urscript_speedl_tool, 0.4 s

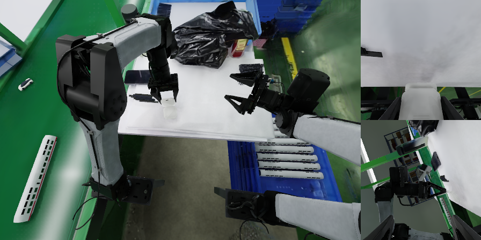R 140 404 273, -84 16 52, -5 93 -36, 78. L -75 487 281, 8 92 -39, 100 -6 8, 53. Camera 549, -5 93 37, 100 6 0

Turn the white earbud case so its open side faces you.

speedl(in_tool([0.000, 0.000, 0.000, 0.00, 0.00, 0.00]), a=5) # right
rq_move(44) # right
speedl(in_tool([0.012, 0.004, 0.033, 0.00, -0.13, 0.01]), a=5) # left
rq_move(131) # left
